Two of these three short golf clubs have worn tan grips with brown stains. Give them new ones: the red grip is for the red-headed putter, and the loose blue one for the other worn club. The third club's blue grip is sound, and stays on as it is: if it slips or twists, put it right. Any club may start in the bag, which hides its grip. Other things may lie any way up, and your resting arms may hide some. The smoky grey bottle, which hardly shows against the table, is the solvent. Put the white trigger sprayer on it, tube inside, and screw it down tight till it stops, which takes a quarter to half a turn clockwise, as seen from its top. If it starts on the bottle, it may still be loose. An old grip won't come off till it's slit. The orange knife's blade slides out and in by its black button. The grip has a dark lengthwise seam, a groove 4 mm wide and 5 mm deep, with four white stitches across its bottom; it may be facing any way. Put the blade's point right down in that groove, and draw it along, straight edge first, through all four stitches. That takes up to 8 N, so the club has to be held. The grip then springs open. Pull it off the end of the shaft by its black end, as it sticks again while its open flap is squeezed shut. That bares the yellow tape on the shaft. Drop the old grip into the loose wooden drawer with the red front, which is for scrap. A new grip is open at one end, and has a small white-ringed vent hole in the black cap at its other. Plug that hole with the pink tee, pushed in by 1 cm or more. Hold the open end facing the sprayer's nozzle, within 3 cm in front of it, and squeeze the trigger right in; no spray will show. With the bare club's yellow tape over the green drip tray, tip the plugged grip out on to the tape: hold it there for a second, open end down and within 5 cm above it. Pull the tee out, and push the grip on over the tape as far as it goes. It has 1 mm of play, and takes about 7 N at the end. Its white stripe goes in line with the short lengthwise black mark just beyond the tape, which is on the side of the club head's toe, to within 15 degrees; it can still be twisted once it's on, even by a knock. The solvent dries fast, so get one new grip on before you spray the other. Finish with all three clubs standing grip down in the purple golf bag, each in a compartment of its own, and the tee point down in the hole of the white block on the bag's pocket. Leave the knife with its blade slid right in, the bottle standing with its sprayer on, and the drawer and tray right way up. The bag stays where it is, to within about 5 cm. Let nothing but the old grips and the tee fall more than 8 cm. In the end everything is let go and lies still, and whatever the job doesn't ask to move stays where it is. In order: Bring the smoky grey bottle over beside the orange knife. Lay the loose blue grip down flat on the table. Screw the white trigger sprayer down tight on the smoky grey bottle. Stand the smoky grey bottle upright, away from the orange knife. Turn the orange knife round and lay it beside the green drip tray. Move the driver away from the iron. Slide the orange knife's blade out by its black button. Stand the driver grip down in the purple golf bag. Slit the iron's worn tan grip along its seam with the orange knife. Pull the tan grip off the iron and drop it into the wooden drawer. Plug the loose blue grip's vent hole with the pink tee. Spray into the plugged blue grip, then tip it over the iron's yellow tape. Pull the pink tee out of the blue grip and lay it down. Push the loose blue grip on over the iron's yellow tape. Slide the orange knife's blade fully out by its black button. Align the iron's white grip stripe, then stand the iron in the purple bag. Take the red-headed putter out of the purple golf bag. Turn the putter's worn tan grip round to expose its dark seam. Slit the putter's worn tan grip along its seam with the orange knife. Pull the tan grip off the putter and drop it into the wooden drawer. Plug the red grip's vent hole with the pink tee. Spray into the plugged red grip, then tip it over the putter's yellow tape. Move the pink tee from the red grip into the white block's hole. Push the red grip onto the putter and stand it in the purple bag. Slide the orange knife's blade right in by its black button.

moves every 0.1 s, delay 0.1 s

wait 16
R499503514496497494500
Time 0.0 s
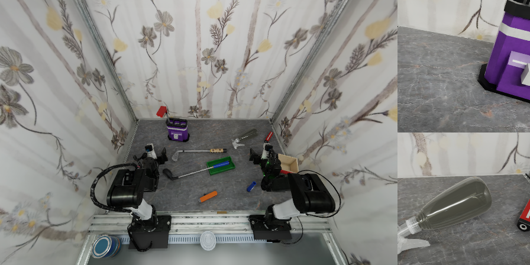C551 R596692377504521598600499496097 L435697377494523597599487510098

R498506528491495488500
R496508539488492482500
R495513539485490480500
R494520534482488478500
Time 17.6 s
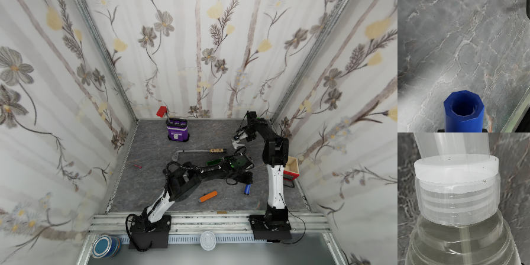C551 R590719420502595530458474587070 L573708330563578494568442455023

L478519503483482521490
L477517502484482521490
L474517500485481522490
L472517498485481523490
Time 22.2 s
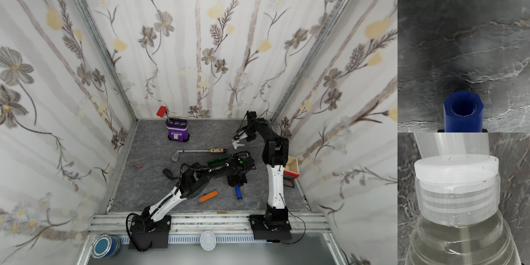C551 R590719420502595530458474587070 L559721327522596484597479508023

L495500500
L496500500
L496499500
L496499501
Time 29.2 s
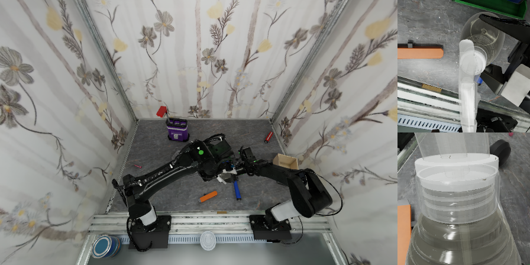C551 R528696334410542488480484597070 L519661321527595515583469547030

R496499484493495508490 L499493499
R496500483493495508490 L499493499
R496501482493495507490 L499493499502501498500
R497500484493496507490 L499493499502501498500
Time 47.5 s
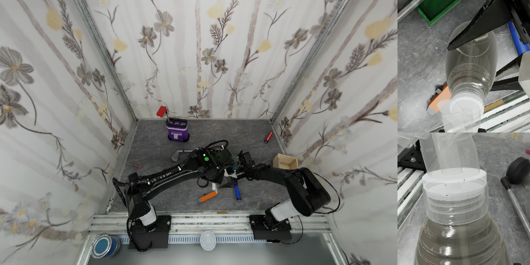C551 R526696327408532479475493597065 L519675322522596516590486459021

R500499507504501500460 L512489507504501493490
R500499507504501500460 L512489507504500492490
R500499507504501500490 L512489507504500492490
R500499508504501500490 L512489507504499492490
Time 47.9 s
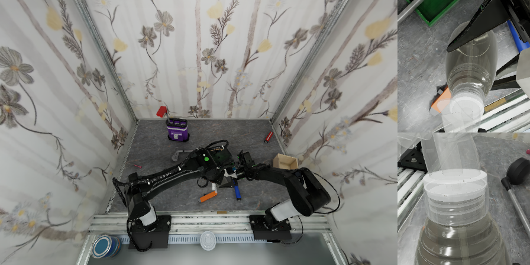C551 R526696326408532479475493597064 L519675322522596516589486457021

R500499507504501500490 L512489507504499492490
R500499507504501500490 L512489507504499492490
R500499507504501500490 L512489507504499492490
R500499507504501500490 L512489507504499492490
R500499507504501500490 L512490507509517496490
R500499507504501500490 L512490507514535500490
R500500507504501500490 L511490507514534500490
R501500506 L511490505511527499490
R501502503 L510491502508520498490
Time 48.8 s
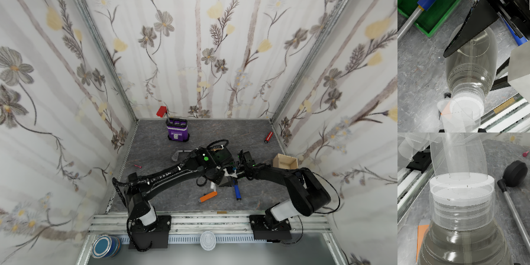C551 R526695328407532480476490596065 L519674324523595519581492441021

R500503501 L510492500505515497490
R500503500 L511491500503509495490
R500503501 L511491500502506494490
R500503501 L511491500502504494490
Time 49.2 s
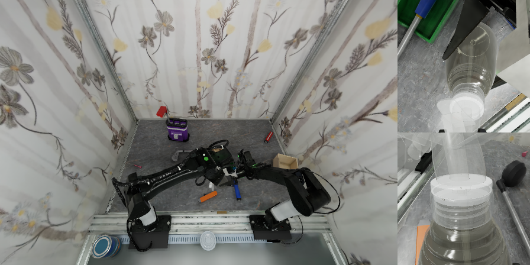C551 R526695328407532480476490597064 L519675325522596519574496433021

R500503501 L511491500502503494490
R500503501 L511491500502503493490
R500503501 L511491500501503493490
R500503501 L512491500501502493490
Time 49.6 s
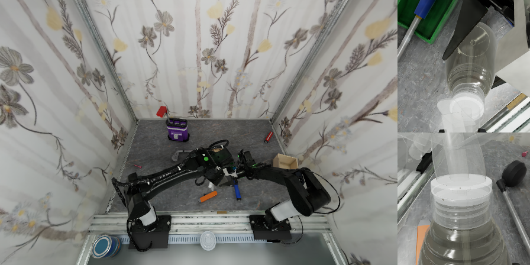C551 R526695328407532480476490597064 L519675324523595519573496432021

R500503501 L512490500501502493490
R500503501 L512490500501502493490
R500503501 L512490500506519497490
R500503501 L512490500512537501490
R500503501 L512490500511535501490
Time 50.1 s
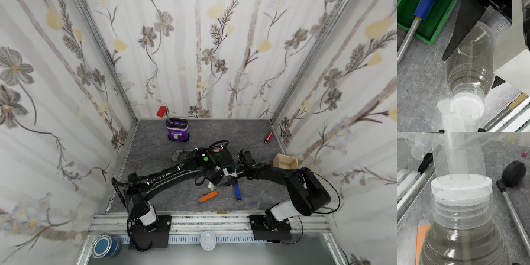C551 R526695328407531480476490596064 L519675325522596520566500425021

R500503501 L513490500508526498490
R500503501 L514489499504515495490
R500504501 L514489499502509493490
R501504501 L515489499501505492490
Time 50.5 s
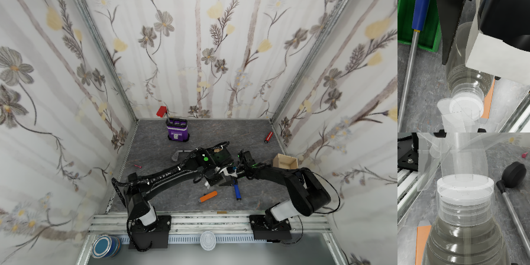C551 R526695328407531480476490596061 L518675325521596520549508413021

R501504501 L515489499500503491490
R501504501 L515489499500503491490
R501504501 L515489499500503491490
R501504501 L515489499500503491490
R501504501 L515489499500502491490
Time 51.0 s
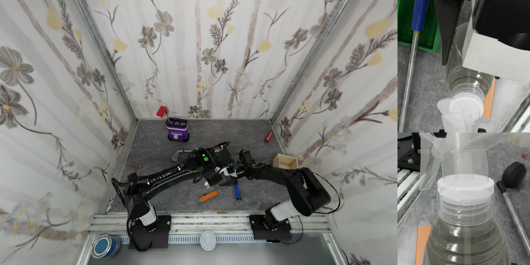C551 R526695328407531480476490596061 L518675325521596520549508413021

R501504501 L515489499500502491490
R501504501 L515489499500502491490
R501503501 L515489499500502491490
R501503501500501499528 L515489499500502491490
R501503501500501499528 L515489499500502491490
R501503502500501499523 L514489498499501491482
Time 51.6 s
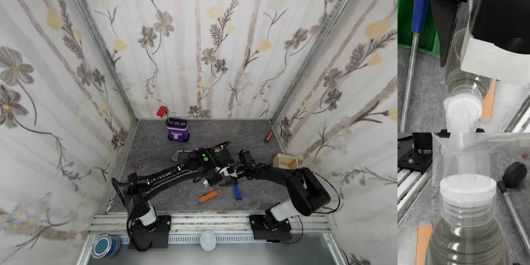C551 R526696326408532478474491596087 L522674325527594521542508410014

R502500506 L501495500497494497486
R503500509501504499500 L495500502496491500486
R503501509501504498500 L494500502496490500486
R503501509501504498500 L494500503496489500490
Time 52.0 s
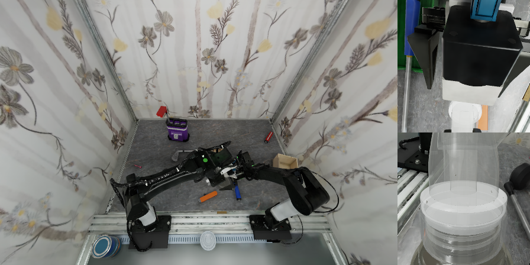C551 R526696326408531476473491596088 L524672324531593520538507408014

R503501509501504498500 L494500503496489500490
R503501510501504498500 L494500503496489500490
R503501510501504498500 L494500503496489500490
R503501509501504498500 L494500503496489500490
R503500509501504498500 L494500503496489500490
R503500509501504498500 L494500503496489500490
R503501510501504498500 L494500503497489500490
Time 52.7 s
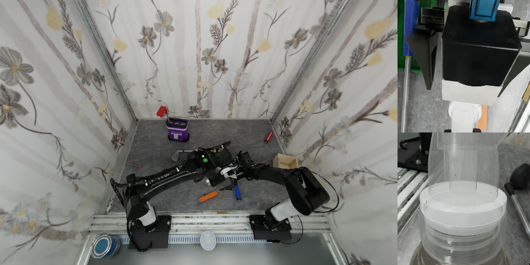C551 R526696326408531476472491596088 L524672324531593520538507408014

R502500510501504498500 L495500502497490500490
R502500510502504498500 L495500502498491501490
R502500510502504498500 L495500502498492501490
R503500510501504498500 L495500502498493501490
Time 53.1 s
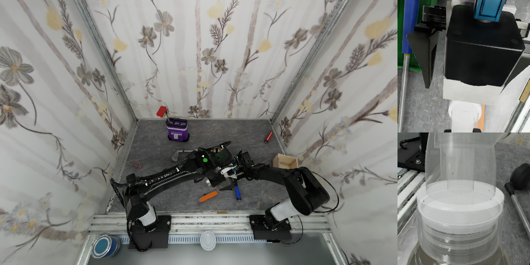C551 R526696325408531476472491596088 L524672324531593519541505409014

R503500510501504498500 L495500502498493501490
R503500510501504498500 L495501502499493501490
R502500510502504498500 L496501502499493501490
R502500510502504498500 L496501503499494501490
R502500510502504498500 L495501503499494501490
R503500510502504498500 L495501503499494501490
R508502512502504498510 L496501503499494501490
R514503513502504498510 L496501503499494501490
R512509512502504498506 L496501503499494501490
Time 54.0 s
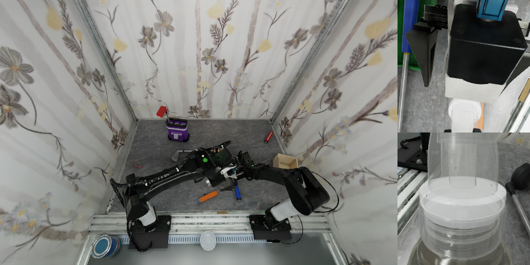C551 R527697325408531476472491596096 L524672324531593519541505409014

R509512512503503498500 L495501503499494501490
R504509510503502499500 L493504501498494503490
R502509510504503499500 L492505501498494503490
R502508511504503499500 L492505501498494503490
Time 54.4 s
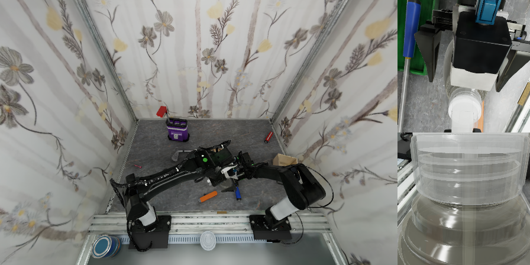C551 R528700326409532476472492596096 L525671324533592520541505409014

R501509510504504499500 L491505501498494503490
R502509510503504499500 L491505501497494504490
R499507510504504499500 L491505501497494504490
R497505511503504498500 L491505500497494504490
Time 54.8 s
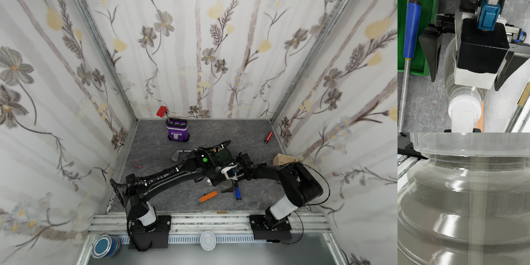C551 R528703326408532476472491596096 L525671324533592520541505409014

R495504510503504498500 L491507501498494504490
R496504509502504498500 L492506501498494503490
R498503509501504499500 L492506501498494503490
R500501510501504499500 L493506502498494503490
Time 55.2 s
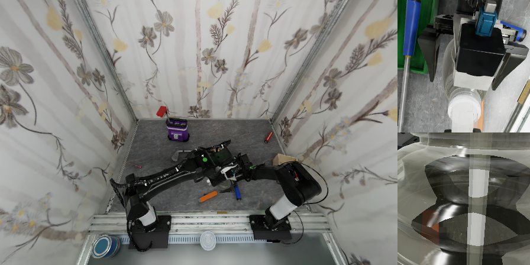C551 R527704326408533477472489595096 L524671324532593519541505409014

R500501509501504498500 L494506502498494502490
R501500508501504498500 L494505502498494502490
R501500509501504498500 L494505502498494502490
R501500509501504499500 L494505502498494502490
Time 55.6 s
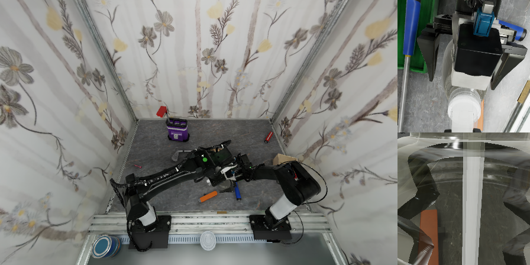C551 R527704326408533477472489595096 L524671324532593519541505409014

R501500508501504499500 L494506502498494502490
R501500508501504499500 L494505502498494502490
R501500508501504498500 L494505502498494502490
R501500508501504498500 L494505502498495503490
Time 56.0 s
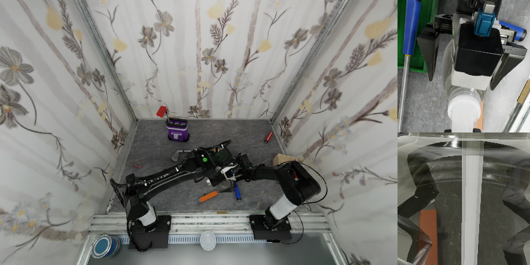C551 R526704326408533477473489596096 L524671324532593519542504409014

R501500508501504498500 L494505502499495503490
R501500508501504498500 L494505502499495502490
R502500508501504499500 L494505502499495502490
R502499508501503499500 L494505502499495503490
R502499508501503499500 L494505502499495503490
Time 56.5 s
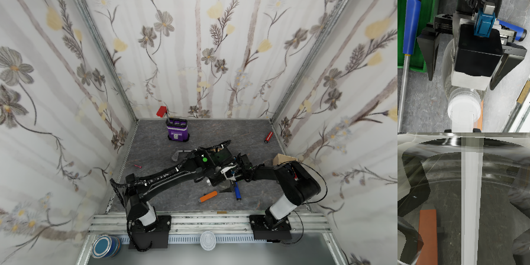C551 R526704326408533477473489596096 L524671324532593519542504410014

R501499508501503499500 L494505502499495502490
R501499508501504499500 L494505502499495502490
R501499508501504499500 L494505502499495502490
R501499508501503499500 L494505502499495502490
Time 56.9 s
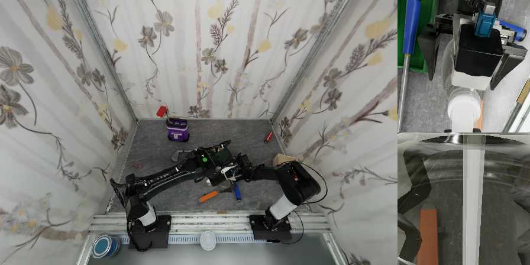C551 R526704326408533477473489596096 L524671324532593519543504410014

R501499508501503499500 L494505502499495502490
R501499508501503499500 L494505502499495503490
R501499508501503499500 L494505502499496503490
R501499508501503499500 L495505501499497503490
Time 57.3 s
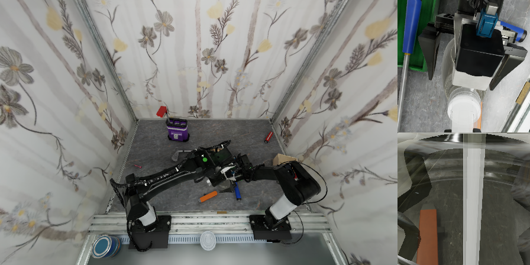C551 R526704326408533478473489596096 L524671324532593519544504410014

R501499508501503499500 L495505501499498503490
R504498509501503499460 L495505501499498503490
R507497509501503499460 L495505501499498503490
R507496507501502499460 L495505501499498503490
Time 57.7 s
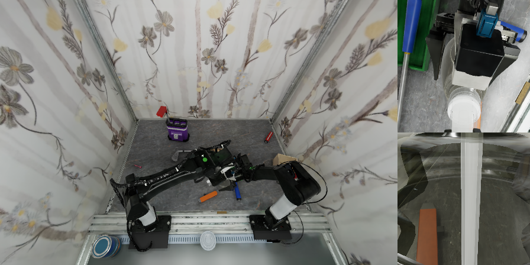C551 R527705327408534478473490596074 L524671324532593520545504411014

R506496507501502499460 L495505501499498503490
R505496506501502500460 L494506500499498503490
R504497505502502500460 L494506499498498503490
R504497505 L493506499498498504490
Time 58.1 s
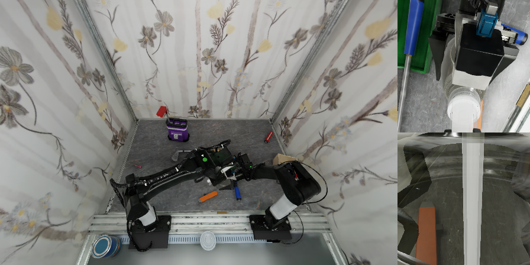C551 R527704327409534478473490596074 L524671324532592520545504411014

R504497505 L493506499498498504490
R504497505 L493506499498498504490
R504497505 L493506499498498504490
R504497505 L493506499498498504490
R503497504 L493506499498498504490
R502498504 L492506499498498504490
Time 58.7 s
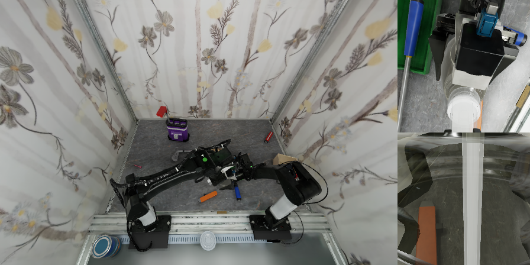C551 R528704327409534479474490596074 L525671325533592520545504411014

R501498503 L493506499498498504490
R501498503 L493506499498498504490
R501498503 L493506499498498504490
R501498503 L493506499498498504490
R500498503 L493506499498498504490
R500498503 L493506499498498504490
R500498503 L493506499499499504490
R500498502 L493506499499499504490
R500498502 L493505499499500504490
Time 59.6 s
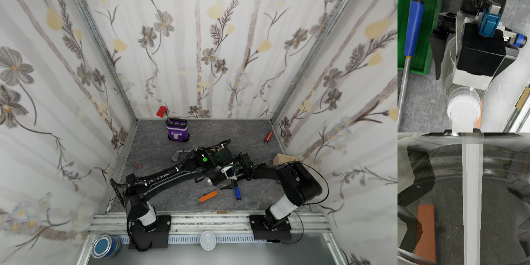C551 R528704328409535479474489596074 L525671325533592521546503411014

R500498502 L493505499499500504490
R500498502 L494505499499500504490
R500498502 L494505498499500504490
R500498502 L494505499499501504490
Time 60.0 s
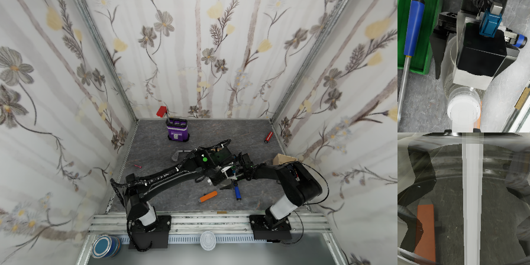C551 R528704328409535479474489596074 L525671325533592520547503412014

R500498502 L494505498500501504490
R500498502 L494505498500501504490
R500498501 L493505498503512506490
R500498501 L493505498507524509490
R500498501 L493505498507523509490
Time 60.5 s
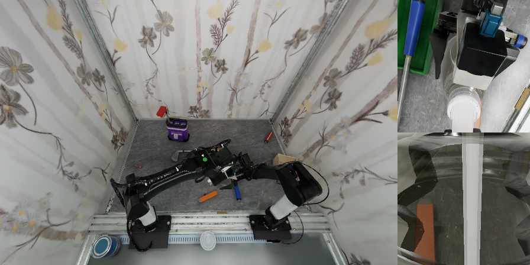C551 R528704328408535480475489596074 L525671325533592521543505410014

L493505498505518508490
R499498498 L493506496504515507490
R498499496 L493506495503514507490
R498499496 L493506495503513507490
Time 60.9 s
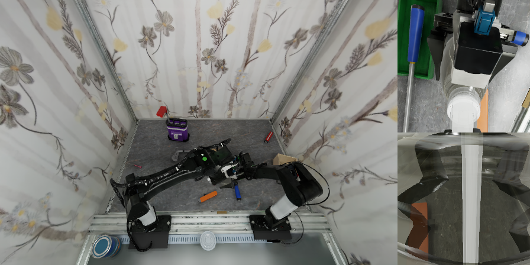C551 R529704330408535482476487596074 L525671326534592521540506408014

R498499496 L493506495503513507490
R499499495 L493506494503513507490
R499499495 L493506494503513507490
R498499495498498501490 L493506494503513507490
R498499495498498501490 L493506494503513507490
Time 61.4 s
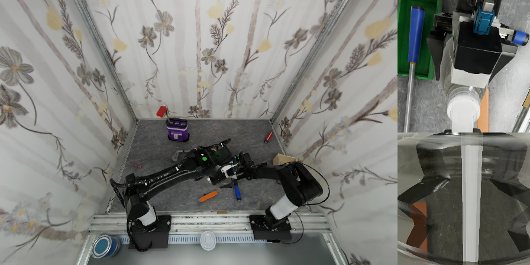C551 R529704330408535482476487596073 L525671326534592521539507408014

R498499495498498501490 L493506494503512507490
R499499495498498501490 L493506494503512507490
R498499495498498501490 L493506494503512507490
R498499495497498501490 L493506494507523510490
R498499495497498501490 L493506494511534512490
R498499494497498501490 L493506495510533512490
R498500492497497501490 L493506495508528511490
R498500489496497501490 L493506493507525510490
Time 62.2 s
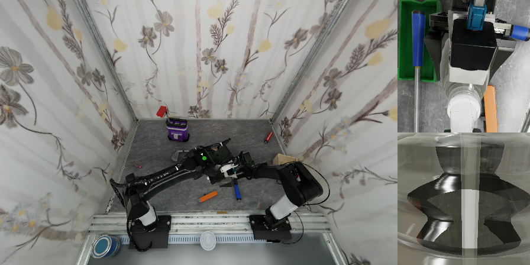C551 R529703332408535484478484596073 L525670327534592522530512405014

R498501488495497500490 L493506492506523510490
R498501488495497500490 L493506492505522509490
R498502487495496500490 L493507491505521509490
R498502487495496500490 L493507491505521509490
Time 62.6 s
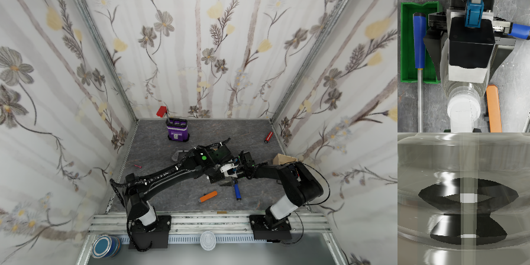C551 R529703332408535485478484596073 L525670327534591522529513405014

R498502487494496500490 L493507491505521509490
R498502487494496500490 L493507491505521509490
R498502487494496500490 L493507491505521509490
R498502486494496500490 L493507490504521509490
R498502486494496500490 L493507490504521509490
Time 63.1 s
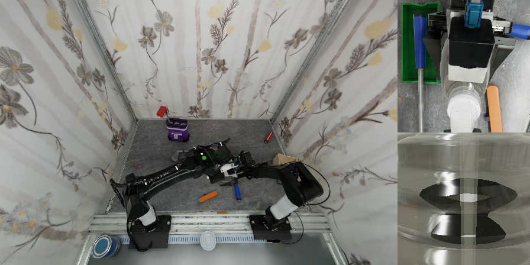C551 R529703332408535485478484596073 L525670328534591523528513405015

R498502486494496500490 L493506491504520509490
R497502486494496500490 L493506491507528511490
R497502486494496500490 L493506491510536513490
R497502486494496500490 L494506490509535512490
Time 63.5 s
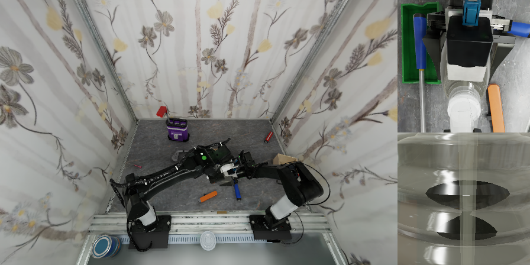C551 R529703333408536485479484596073 L524670328533592523523516404015

R498502486495496501490 L495506490508531511490
R498502485495496501490 L496506490506528509490
R498502485495496501490 L496505490505526508490
R497502485496496501490 L497505489505525508490
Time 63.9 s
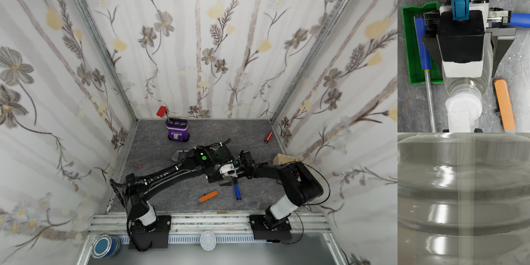C551 R529703333408536486479485597073 L524671328532592524517519403016

R497502485496495501490 L497505489504525508490
R498501485496495501490 L497505489504524508490
R498501485496495501490 L497505489504524508490
R498502485496495501490 L497505489504524508490
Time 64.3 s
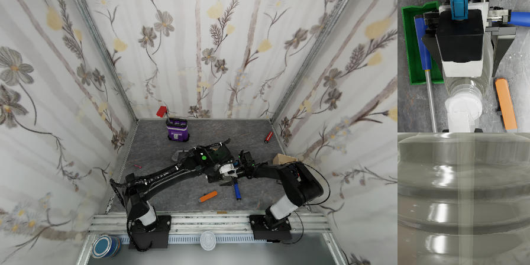C551 R529703333408536486479486597073 L524671328532592524517519403016

R497501485496495501490 L498505489504524508490
R497501485496495501490 L498505489504524508490
R497501486496495502490 L497505489504524508490
R497501486496495502490 L498505489504524507490
R497501486496495501490 L498505489501515505490
R497501486496495501490 L498505489498505503490
R497501486497495502490 L498505489495496501490
R497501487497496502490 L498504489492488499490
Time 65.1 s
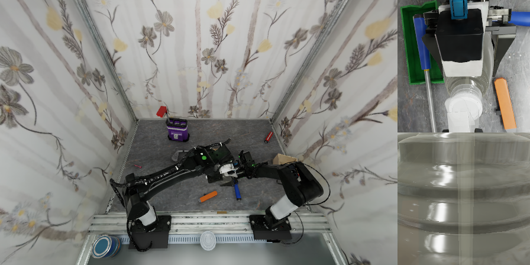C551 R529704331408536484478488597073 L523671328531592523519518403016

R497500490498496502522 L498504490493490499490
R498500492499497502522 L499503492495494499490
R498499494500497503519 L500502494497498500490
R498499495500498502500 L508498499499499496487
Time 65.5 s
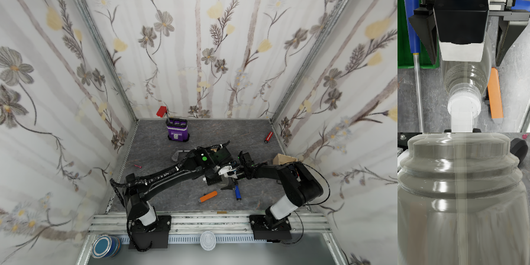C551 R529704330409536482477489597094 L519673325524595519525513404014

R498499496500498502500 L514495501501499493487
R498499496 L516494503501499492487
R498499496 L517494503502499492490
R498499496 L517494503502500492490
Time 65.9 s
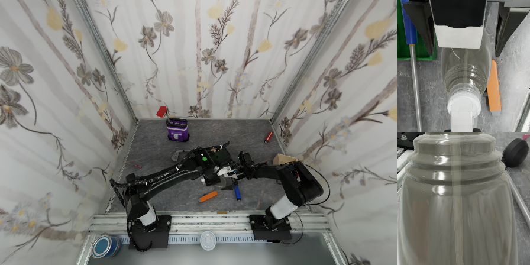C551 R529704330409536482477489597094 L518674324523596518526512404014

R498499496 L517494503502500492490
R498499496 L517494503502500492490
R498500496 L517494503502500492490
R498500496 L517494503502500492490
R498500496 L517494504497485489490
R498500497 L515494504493470487490
R498497496 L512495504489458486490
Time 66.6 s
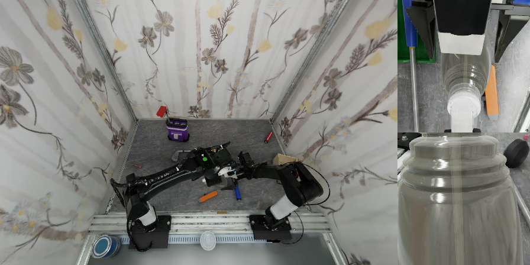C551 R529704330408536482476489597094 L520673324525595519536509407014

R498495496 L510496503486452485490
R498493496 L510496503485450485490
R498491496 L509496503485448485490
R498490497 L509496503485447485490
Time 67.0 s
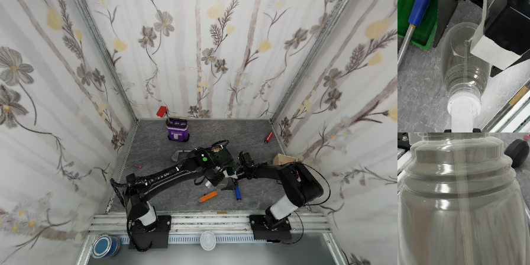C551 R529703329409536482476490597094 L520673323525595518574493433014

R497489497 L509496504485447485490
R497491498 L509496504485447485490
R497492499 L509496504485447485490
R496493499 L509496504484446485490
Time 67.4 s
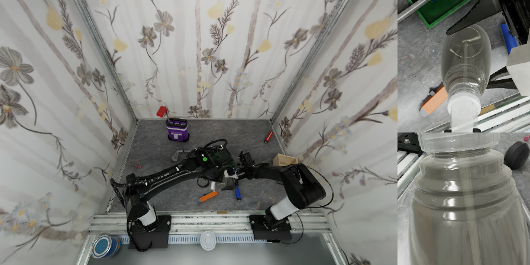C551 R529702329409536481476490597094 L520673323526595518596478480014

R496493500501499502500 L509496504484446485490
R496493500502499503500 L508496504484446485490
R496493500502498502500 L508496505484446486490
R496494499 L508496505489461489490
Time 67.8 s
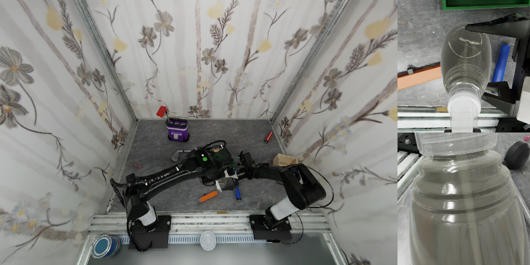C551 R529702329409536481476490597094 L521673322526595517589469534014

R497494499 L507496505494476492490
R496494500501499502500 L507496505497488495490
R496494501502499503500 L507496506499494496490
R496493501502499503500 L507496505500497497490
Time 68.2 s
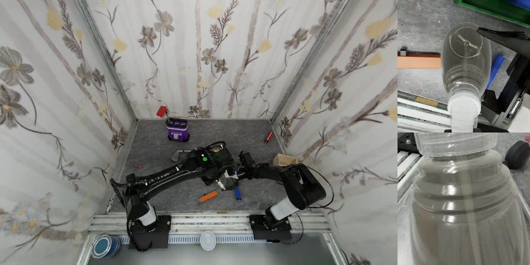C551 R530702328409536481476491597094 L521673322527595517579468552014

R496494500502499503500 L507496505501498497490
R496494500 L507496505501499497490
R497494500 L507496505501499497490
R497495499 L507496505501499497490
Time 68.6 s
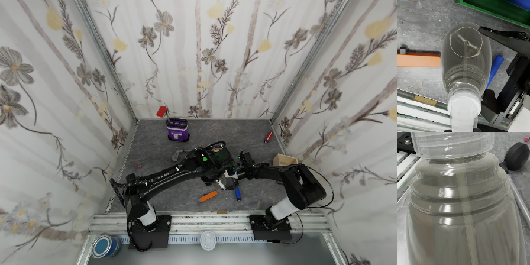C551 R529702329408536481476490597094 L522673322527595517579468553014

R497495499 L507496505
R497495499 L507496505
R497495499 L507496505
R497495499 L507496505
R497495499 L507496505
